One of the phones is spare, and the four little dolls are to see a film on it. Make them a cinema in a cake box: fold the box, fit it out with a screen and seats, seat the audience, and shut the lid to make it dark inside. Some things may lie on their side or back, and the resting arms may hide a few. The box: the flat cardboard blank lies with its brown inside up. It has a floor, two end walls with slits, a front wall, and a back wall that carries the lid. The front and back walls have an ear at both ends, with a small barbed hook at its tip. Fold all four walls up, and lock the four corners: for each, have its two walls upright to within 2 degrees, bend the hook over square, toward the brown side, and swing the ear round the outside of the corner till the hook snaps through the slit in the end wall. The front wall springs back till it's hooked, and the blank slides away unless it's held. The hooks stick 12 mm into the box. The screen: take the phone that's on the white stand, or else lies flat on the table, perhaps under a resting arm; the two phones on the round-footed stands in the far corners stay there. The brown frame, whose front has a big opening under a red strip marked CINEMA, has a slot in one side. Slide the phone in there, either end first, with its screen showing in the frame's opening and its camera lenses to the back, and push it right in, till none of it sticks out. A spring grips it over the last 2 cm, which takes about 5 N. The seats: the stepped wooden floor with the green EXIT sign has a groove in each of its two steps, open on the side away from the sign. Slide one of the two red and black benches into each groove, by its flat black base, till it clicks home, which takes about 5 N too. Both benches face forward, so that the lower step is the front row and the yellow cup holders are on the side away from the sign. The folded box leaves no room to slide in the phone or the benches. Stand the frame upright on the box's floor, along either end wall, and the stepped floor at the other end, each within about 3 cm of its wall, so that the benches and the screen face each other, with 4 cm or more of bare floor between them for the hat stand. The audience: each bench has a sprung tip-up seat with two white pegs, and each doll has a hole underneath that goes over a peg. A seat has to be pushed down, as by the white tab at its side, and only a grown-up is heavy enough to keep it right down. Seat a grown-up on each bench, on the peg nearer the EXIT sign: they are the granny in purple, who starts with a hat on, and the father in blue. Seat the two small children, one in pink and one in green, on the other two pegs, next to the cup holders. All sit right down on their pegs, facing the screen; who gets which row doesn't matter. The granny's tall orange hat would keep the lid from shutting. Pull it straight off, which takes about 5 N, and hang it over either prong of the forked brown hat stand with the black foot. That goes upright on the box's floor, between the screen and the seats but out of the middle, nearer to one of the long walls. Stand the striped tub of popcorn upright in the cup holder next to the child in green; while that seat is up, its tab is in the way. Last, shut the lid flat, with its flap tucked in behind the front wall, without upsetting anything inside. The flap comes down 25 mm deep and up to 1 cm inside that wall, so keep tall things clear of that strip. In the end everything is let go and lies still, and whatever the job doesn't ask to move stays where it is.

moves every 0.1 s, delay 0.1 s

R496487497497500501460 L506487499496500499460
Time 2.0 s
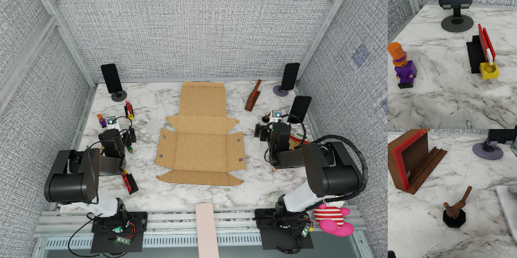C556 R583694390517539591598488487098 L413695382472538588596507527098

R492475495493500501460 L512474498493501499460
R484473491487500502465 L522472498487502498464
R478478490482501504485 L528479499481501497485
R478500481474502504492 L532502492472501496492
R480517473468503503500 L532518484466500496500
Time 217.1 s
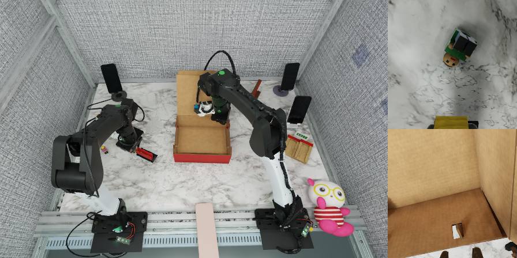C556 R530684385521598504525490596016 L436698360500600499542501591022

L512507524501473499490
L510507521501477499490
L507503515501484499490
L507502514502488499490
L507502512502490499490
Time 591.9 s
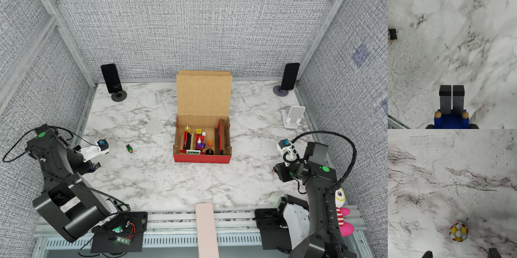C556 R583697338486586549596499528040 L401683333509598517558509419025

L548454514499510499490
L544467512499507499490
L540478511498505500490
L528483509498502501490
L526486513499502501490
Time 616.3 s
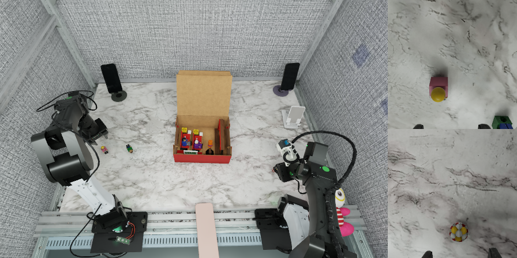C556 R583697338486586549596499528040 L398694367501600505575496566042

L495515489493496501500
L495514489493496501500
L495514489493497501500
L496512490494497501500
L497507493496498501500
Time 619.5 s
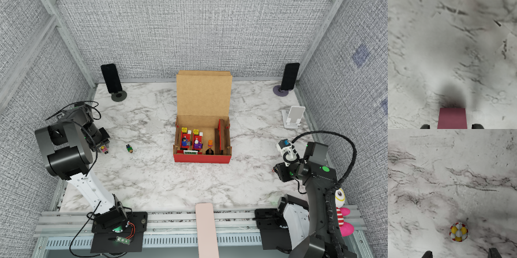C556 R583697338486586549596499528040 L396708365500600499577501564032

L500499501500500500492
L500499501500500500495
hold
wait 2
L500499501500500500492
L500499501500500500492
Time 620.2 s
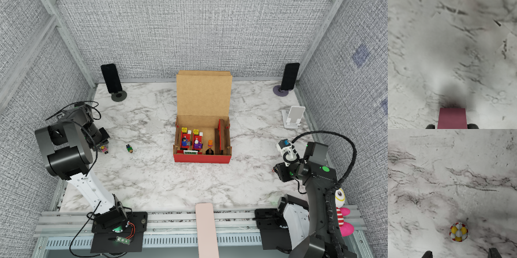C556 R583697338486586549596499528040 L396708365500600499577501564023

L500499501500500500486
L500499501500500500492
L500499501500500500492
L500499501500500500492
hold
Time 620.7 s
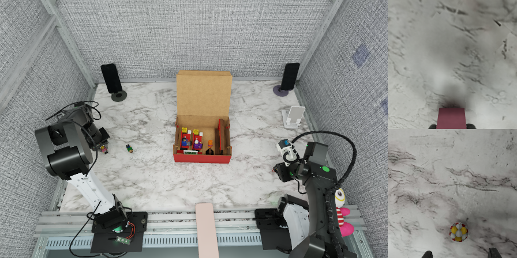C556 R583697338486586549596499528040 L396708365500600499577501564021

hold
hold
hold
L501493500500497500490
L501486500500494500490
L500486500501486500490
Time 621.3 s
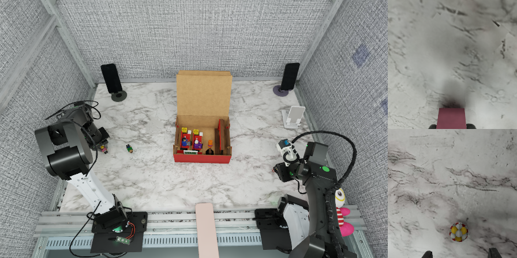C556 R583697338486586549596499528040 L396707365500600498576501565021

L500489499501480500490
L501493498501475500490
L501493499501472500490
L500493500502470500490
L500493501502469500490
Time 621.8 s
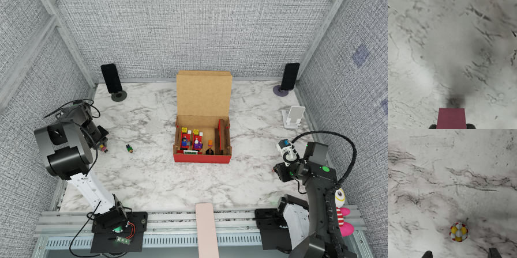C556 R583697338486586549596499528040 L396706365500600498559502581020

L500494501502469500490
L500494501502469501490
L500494501502469500490
L500495501502469500490
L500495501502469500490
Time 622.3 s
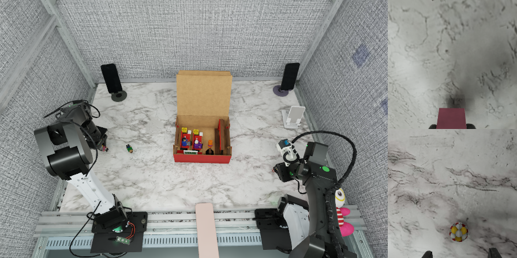C556 R583697338486586549596499528040 L396706366501600498528502596020

L500495501502469500490
L500496501502469500490
L500496501502469500490
L500499501502472500490
L500502501502475500490
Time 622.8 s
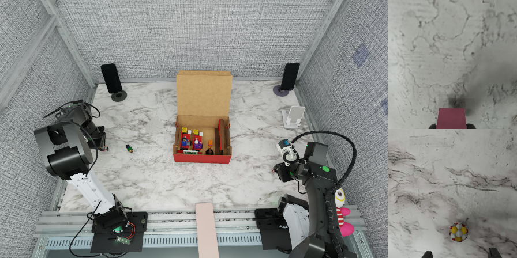C556 R583697338486586549596499528040 L396706366501600498493502600020

L500502501502482501490
L500505500502489500490
L501508499501493500490
L502510497500496500490
L503509495499497499490
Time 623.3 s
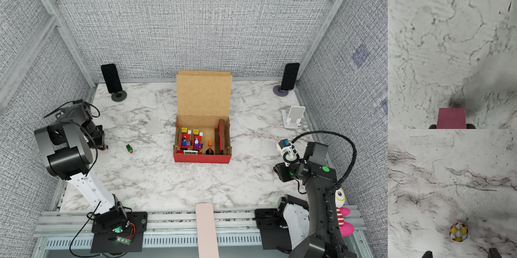C556 R583697338486586549596499528040 L395706368500600500476500597020

L503508494
L503507495
L503507495
L503507494
L503506495
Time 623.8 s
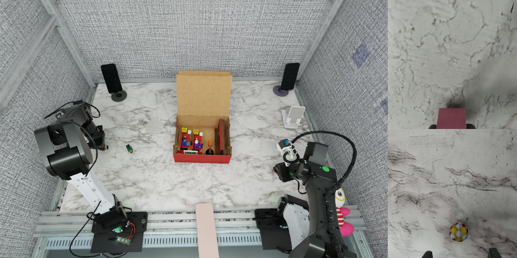C556 R583697338486586549596499528040 L395707367500600500475500597020

L502504496
L501502499
hold
hold
hold
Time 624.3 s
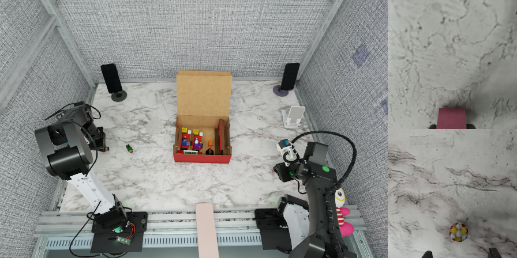C556 R583697338486586549596499528040 L396708366501600499474501597020

L500501499500500500523
L500501499500500500523
L500500500500500500516
hold
hold
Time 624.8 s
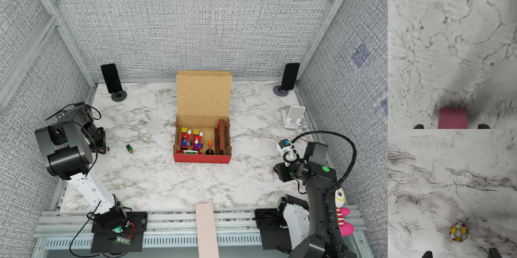C556 R583697338486586549596499528040 L396708366501600499474501597042

hold
L499489501
L499479501
L499469502
L499462502
L500468500501521501500
L501475498501541501500
L501483498501559501500
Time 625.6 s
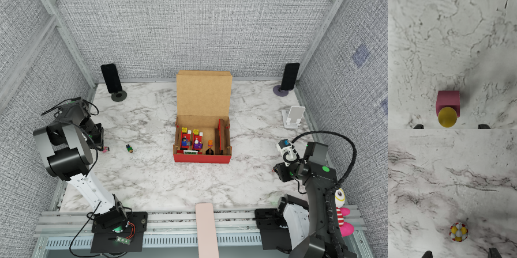C556 R583697338486586549596499528040 L396702366501600498487502599042

L500486499501568501500
L499486501502573501500
L498486502503575501500
L498486503503576501500
L498486504503576501500
